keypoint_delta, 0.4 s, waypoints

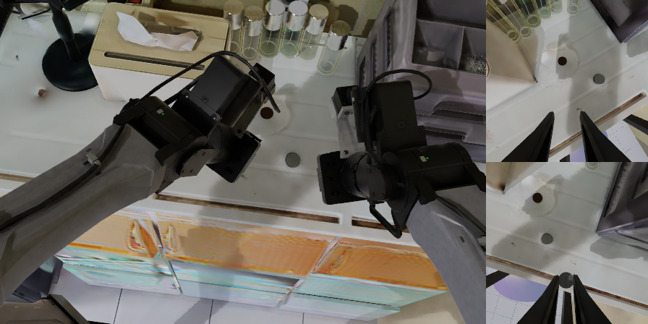R 176 626 257, -7 92 39, 98 -1 18, 22. L 23 628 304, 32 86 40, 79 -1 -61, 40. Camera 706, 5 92 40, 100 -6 0

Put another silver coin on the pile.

R464495529502501495487499500 L444492485491507496476508491
